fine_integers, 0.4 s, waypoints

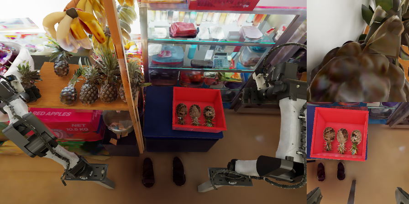R 283 -412 939, 49 1 -87, 3 -100 1, 93. L 350 700 836, 72 35 -60, 46 -89 5, 86. Camera -154 16 1555, 55 2 -84, 3 -100 0
28341,-41173,93911,-30392,-437,-7884,9320,35044,70049,83625,-25772,-6635,-13126,8602

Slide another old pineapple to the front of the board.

28334,-41165,93913,-30388,-436,-7881,9320,35126,70064,83870,-25781,-6528,-13263,9320
